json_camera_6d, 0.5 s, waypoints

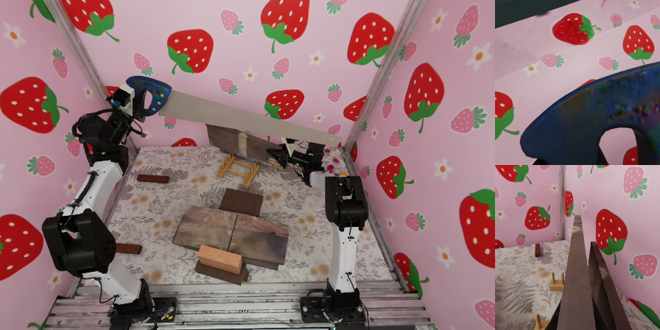R 98 -66 937, -90 -34 26, 43 -71 56, 19. L -325 -233 672, 41 -89 19, 84 45 29, 27. Camera 871, 0 -66 -75
{"right": {"position": [0.098, -0.066, 0.937], "rotation": [0.004, -0.615, -0.788, 0.431, -0.710, 0.557], "gripper": 0.019}, "left": {"position": [-0.325, -0.233, 0.672], "rotation": [0.346, -0.040, -0.937, 0.845, 0.448, 0.292], "gripper": 0.027}}

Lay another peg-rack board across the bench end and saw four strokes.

{"right": {"position": [0.102, -0.095, 0.896], "rotation": [0.004, -0.545, -0.839, 0.431, -0.756, 0.493], "gripper": 0.000}, "left": {"position": [-0.325, -0.233, 0.672], "rotation": [0.345, -0.040, -0.938, 0.845, 0.449, 0.292], "gripper": 0.000}}
